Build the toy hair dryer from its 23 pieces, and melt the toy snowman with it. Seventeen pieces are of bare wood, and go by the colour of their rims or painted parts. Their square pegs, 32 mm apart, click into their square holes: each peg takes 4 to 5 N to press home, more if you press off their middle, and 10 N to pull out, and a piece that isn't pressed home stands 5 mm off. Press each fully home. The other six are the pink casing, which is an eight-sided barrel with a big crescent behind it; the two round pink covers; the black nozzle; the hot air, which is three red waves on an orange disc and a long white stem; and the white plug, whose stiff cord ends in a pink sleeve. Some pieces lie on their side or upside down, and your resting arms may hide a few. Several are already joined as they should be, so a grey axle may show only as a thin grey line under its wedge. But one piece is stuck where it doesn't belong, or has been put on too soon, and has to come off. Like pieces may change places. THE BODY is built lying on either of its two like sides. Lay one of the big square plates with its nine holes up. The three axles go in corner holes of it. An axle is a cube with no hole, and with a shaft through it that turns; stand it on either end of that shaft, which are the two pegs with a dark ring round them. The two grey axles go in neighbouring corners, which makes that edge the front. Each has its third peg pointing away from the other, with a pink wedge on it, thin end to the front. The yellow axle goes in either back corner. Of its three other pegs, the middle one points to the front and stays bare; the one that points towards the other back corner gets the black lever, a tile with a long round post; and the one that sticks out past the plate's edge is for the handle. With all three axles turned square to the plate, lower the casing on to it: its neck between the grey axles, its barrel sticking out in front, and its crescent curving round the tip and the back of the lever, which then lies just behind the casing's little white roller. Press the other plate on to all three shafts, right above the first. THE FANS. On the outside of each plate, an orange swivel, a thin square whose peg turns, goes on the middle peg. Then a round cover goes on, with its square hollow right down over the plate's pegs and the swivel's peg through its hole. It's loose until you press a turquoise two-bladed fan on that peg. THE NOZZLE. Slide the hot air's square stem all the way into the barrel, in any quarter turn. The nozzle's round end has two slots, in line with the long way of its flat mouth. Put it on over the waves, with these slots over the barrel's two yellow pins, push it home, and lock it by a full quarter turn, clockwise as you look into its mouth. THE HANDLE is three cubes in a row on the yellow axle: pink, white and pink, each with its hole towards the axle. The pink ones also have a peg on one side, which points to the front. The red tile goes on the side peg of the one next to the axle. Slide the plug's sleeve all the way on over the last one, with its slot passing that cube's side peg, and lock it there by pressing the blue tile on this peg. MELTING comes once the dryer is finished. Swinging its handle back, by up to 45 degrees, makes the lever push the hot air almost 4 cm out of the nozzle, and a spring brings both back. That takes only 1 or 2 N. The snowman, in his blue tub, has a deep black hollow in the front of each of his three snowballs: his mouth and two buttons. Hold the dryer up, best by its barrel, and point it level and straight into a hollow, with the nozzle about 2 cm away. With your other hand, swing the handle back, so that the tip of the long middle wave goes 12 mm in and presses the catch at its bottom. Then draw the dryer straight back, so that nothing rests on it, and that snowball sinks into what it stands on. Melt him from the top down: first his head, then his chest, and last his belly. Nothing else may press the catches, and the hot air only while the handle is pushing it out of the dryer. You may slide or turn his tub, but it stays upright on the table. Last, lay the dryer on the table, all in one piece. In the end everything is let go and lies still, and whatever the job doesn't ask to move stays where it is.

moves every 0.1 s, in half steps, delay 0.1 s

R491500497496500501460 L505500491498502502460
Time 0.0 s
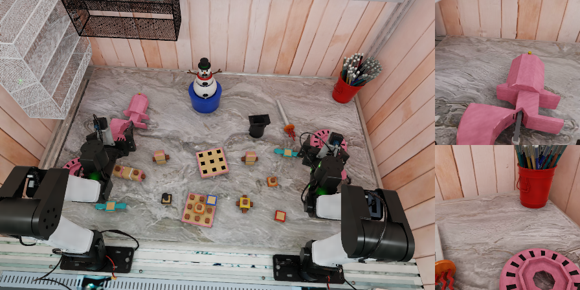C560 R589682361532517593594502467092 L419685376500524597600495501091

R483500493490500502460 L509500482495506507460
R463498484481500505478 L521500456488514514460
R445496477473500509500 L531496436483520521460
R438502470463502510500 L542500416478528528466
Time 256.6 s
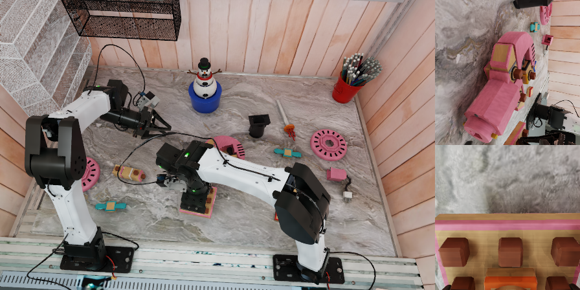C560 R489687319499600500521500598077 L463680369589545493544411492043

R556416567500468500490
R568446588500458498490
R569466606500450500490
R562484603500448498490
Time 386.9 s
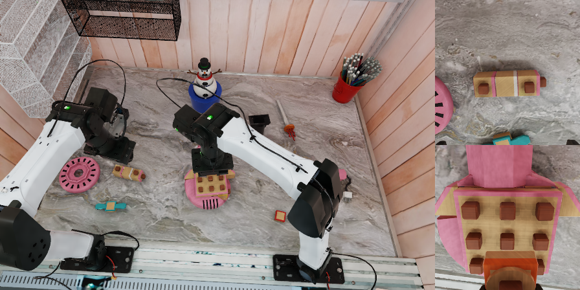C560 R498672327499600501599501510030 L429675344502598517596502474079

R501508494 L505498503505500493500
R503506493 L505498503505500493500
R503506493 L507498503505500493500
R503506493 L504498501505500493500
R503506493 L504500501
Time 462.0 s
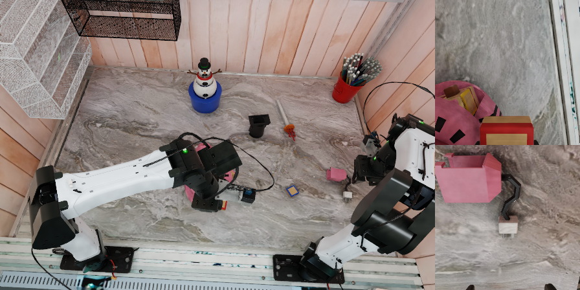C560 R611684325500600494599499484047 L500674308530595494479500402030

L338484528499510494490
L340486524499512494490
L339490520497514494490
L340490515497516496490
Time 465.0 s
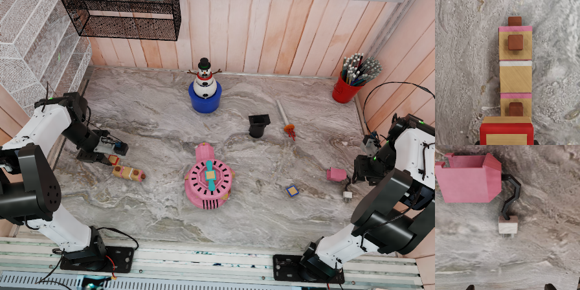C560 R611684325500600494599499484047 L418691348531595494477501403031

L506494489
L507494491
L507494493
L507494493
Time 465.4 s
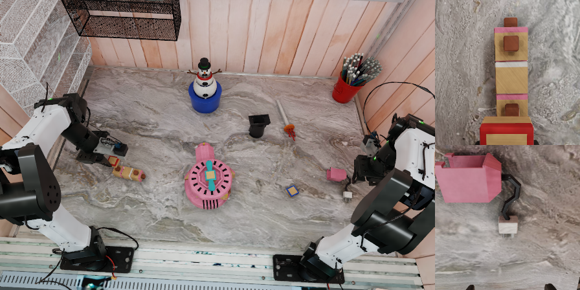C560 R611684325500600494599499484047 L419691347531595493477501403031

L507494493
L507494493
L507494493
L505494493
L503496495
L502496498
hold
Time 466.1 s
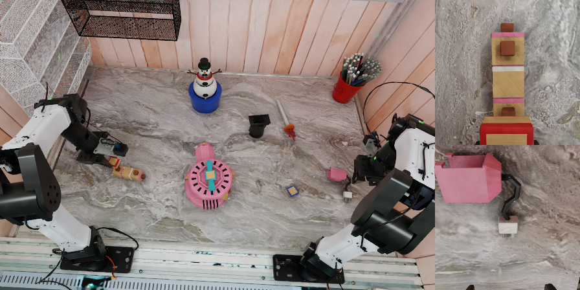C560 R611684325500600494599499484047 L419691346533594492477500403031

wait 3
L498518502506498501490
L496540503509498503490
L497536505511498502490
L495516517513498504490
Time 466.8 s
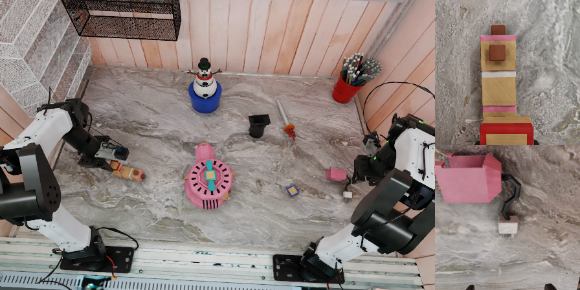C560 R611684325500600494599499484047 L420695344533594490477498403031

L492498526515498504490
L494494521513500504490
L495496517511500502490
L495496515509500503490
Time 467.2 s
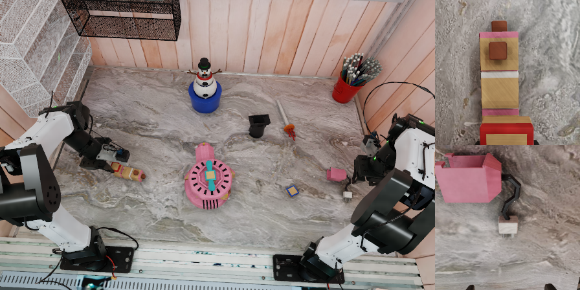C560 R611684325500600494599499484047 L420696344533594492477500403031

L496496515509498503490
L496496513509498503490
L496496513509498503490
L496494513507500503490
L496496511507500503490
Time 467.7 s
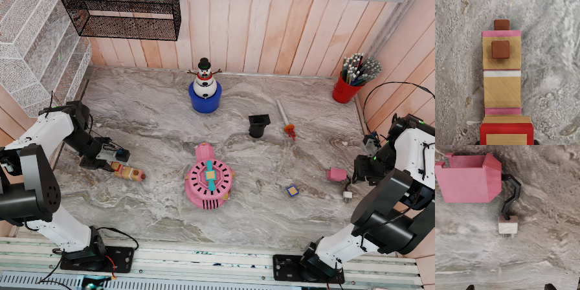C560 R611684325500600494599499484047 L419696345533594493477501403031

L496496511507500503490
L496496511507500503490
L496496511507498503490
L496496511507498503490
L496496511507500503490
L495496509
L495496509
L497496509
L497496509
L495496509
L495496509
L497496509
L497496509
L495496509
L494498513507498503490
L491500518507498505490
L491500518507498505490
L491500516507498505490
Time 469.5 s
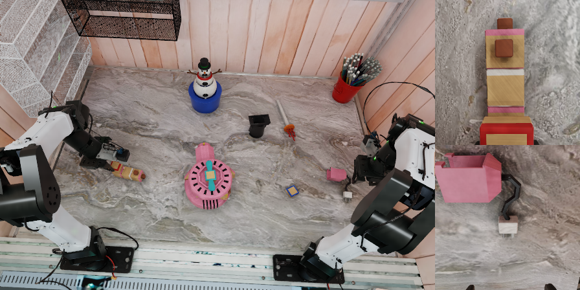C560 R611684325500600494599499484047 L419696346533594494477502403031

L493500509503498504490
L496502503500498502490
L496502503
L494502503
L496502503
L496502503
L496502503
L496502503
L496502503
L496502503
L496502503
L496502503
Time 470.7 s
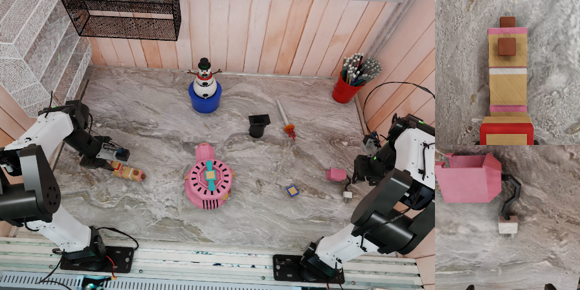C560 R611684325500600494599499484047 L419696346532594495477503403031

L496502503
L496502503
hold
hold
hold
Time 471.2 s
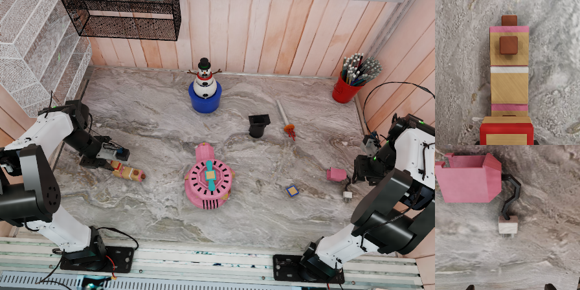C560 R611684325500600494599499484047 L419696346532595495478503403031

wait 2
L500508498496500499490
L499518496491500497490
L501526494489500498490
L501528492487500496490
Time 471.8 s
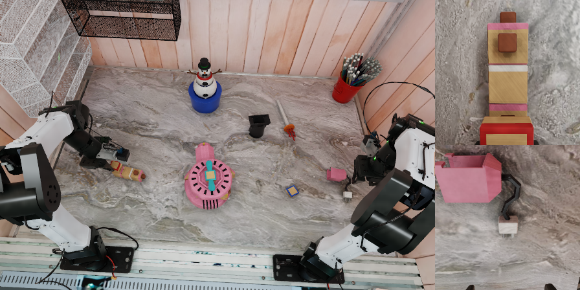C560 R611684325500600494599499484047 L419698346532594493478500402031

L503518493491500497490
L501514494494500499490
L501504496
L502498498
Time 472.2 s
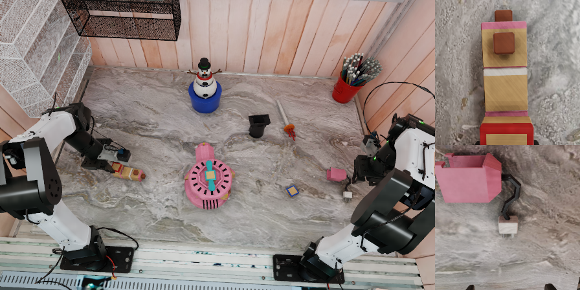C560 R611684325500600494599499484047 L419700346533594490478498402031

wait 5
L500504498502502502490
L500510498505504503490
L493520495503504508490
L488530492500506512490
L484534489498506514490
L482536487496506515490
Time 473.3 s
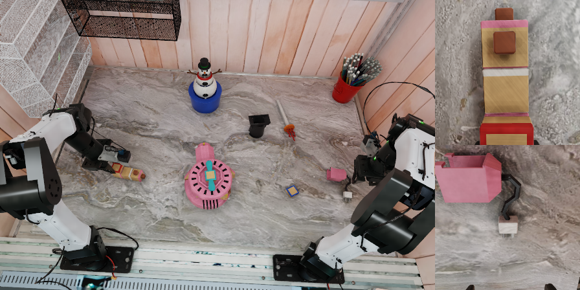C560 R611684325500600494599499484047 L419701346532594491478498402031

L486530488498504513490
L488526490498504511490
L495512495501504506490
L502500498504504501490
L504496499504502499490
L506494501
L504494499
L504494499
L504494499
L504494499
L504494499
L504494499
L502496500
hold
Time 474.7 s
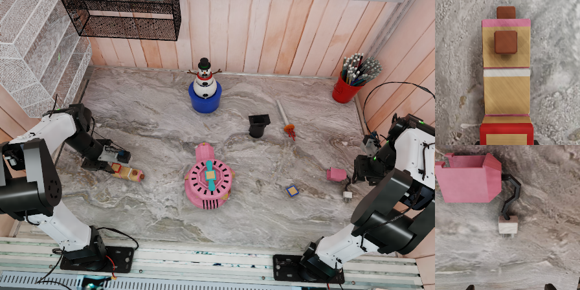C560 R611684325500600494599499484047 L418701346531595492478499402031

hold
hold
hold
hold
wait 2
